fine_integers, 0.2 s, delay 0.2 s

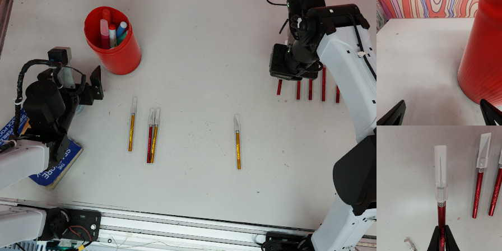R 418 -203 68, 1 0 -100, -8 -100 0, 7. L 378 304 57, 89 4 -45, 4 -100 -1, 93. Camera 140 4 746, 18 2 -98, 11 -99 0
41777,-20258,6826,-31360,1202,-183,666,37792,30421,5674,-26538,-484,-16263,9260

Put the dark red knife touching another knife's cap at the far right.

43243,-23484,2075,-31464,-16,246,0,37796,30427,5682,-26533,-479,-16264,9260
